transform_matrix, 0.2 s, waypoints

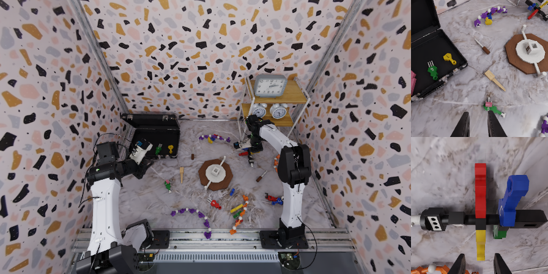R 445 -237 75, 16 -16 -97, 99 7 16, 27. L 257 288 239, 62 -46 -64, -60 -80 -1, 21. Camera -129 62 879, 64 -2 -77, 0 -100 2
right matrix: -0.045 0.985 0.165 0.445 0.985 0.071 -0.159 -0.237 -0.168 0.155 -0.973 0.075; gripper: 0.027
left matrix: 0.511 -0.598 0.617 0.257 -0.388 -0.801 -0.455 0.288 0.767 -0.007 -0.641 0.239; gripper: 0.021

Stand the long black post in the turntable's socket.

right matrix: -0.046 0.979 0.201 0.457 0.985 0.078 -0.152 -0.237 -0.165 0.191 -0.968 0.059
left gripper: 0.020
